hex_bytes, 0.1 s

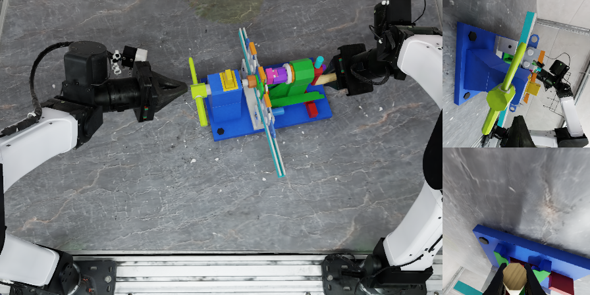R 252 764 423, -41 88 24, 21 34 -92, 20. L -72 672 349, 88 35 30, 25 -91 32, 0. Camera 815, 1 95 32, 100 -1 0

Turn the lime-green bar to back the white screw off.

800800800800800800D4584681C801800800800FFF
